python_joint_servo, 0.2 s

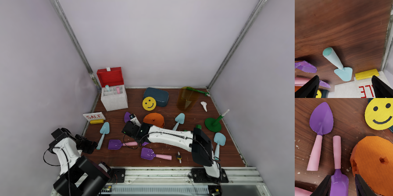R joints 69 122 102 -48 34 33, 261 119 108, 62 7 -79, 40 -88 24, 37. L joints 54 68 45 -58 17 -108, 164 441 87, 33 -6 -94, 33 94 5, 92. Camera -49 63 800, 64 1 -77, 0 -100 -1
right.servo_j([1.207, 2.132, 1.774, -0.834, 0.591, 0.576])
right.gripper.move(0.037)
left.servo_j([0.945, 1.183, 0.779, -1.011, 0.299, -1.883])
left.gripper.move(0.092)

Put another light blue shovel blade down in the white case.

right.gripper.move(0.038)
left.servo_j([0.946, 1.181, 0.768, -1.040, 0.292, -1.882])
left.gripper.move(0.093)
